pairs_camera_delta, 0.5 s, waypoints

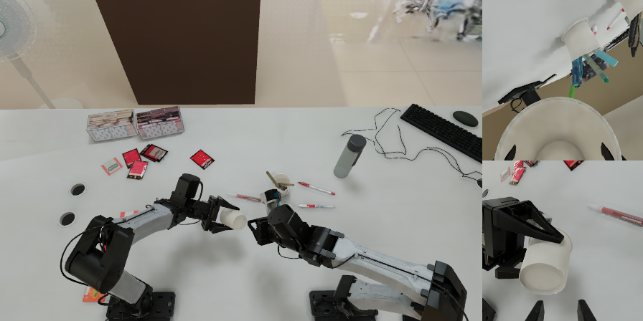R 41 189 849, -59 -6 81, 81 -3 59, 29. L -27 187 911, 92 27 29, 29 -96 -1, 63. Camera 976, 0 -57 -82

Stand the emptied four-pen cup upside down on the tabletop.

R: position x=-7 y=+3 z=-13 rotation rx=+0.7 ry=+1.4 rz=+8.4 grip=+1 | L: position x=+0 y=-8 z=+1 rotation rx=+0.6 ry=-1.5 rz=-1.3 grip=-2
